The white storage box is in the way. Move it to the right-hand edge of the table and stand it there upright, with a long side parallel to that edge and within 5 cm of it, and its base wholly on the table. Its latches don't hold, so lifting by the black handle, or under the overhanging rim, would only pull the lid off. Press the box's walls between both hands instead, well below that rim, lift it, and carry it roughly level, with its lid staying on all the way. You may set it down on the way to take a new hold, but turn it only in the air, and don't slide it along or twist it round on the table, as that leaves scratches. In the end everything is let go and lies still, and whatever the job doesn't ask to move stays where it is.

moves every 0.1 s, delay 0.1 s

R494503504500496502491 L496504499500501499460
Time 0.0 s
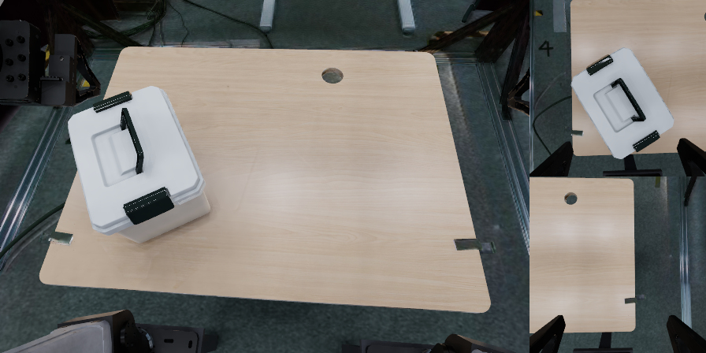C564 R576574301504588547600499492095 L440574311505589545600498493095

R488506507500491503491 L491507499501503498460
R478511514500484506494 L486512498501505497460
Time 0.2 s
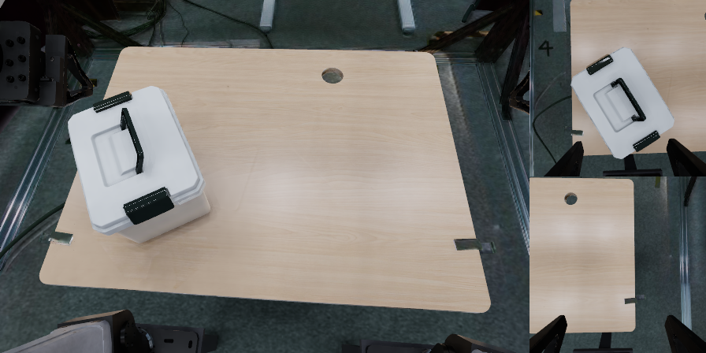C564 R576574301504588548600499493089 L439575310505589544600498493066

R469516519501479509500 L483513498504508496460
R462517522501475511500 L484512499506510495460
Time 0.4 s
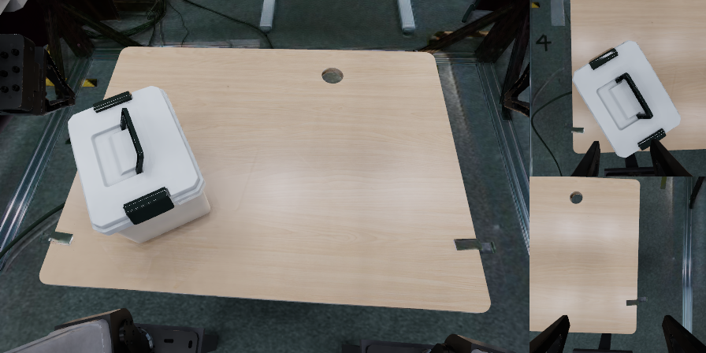C564 R574575303499588547600501498086 L435578309506590542600496493037

R459516523502473511500 L486511500507512495473
R457514524504472512500 L487509502508513495490
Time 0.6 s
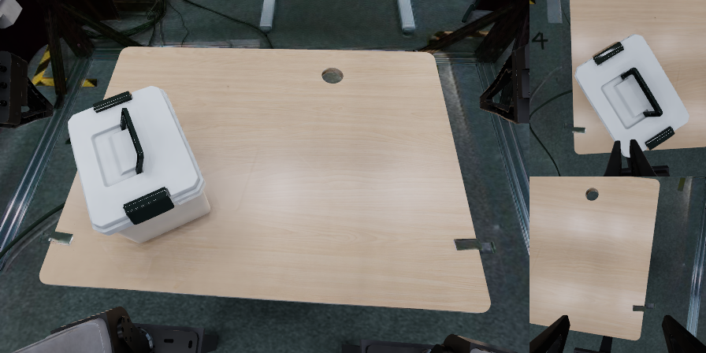C564 R569579306490588546599506509086 L431582308509590542599494492005

R456514523504472512500 L488510502509514495500
R456514522504473513500 L487511501509514495500
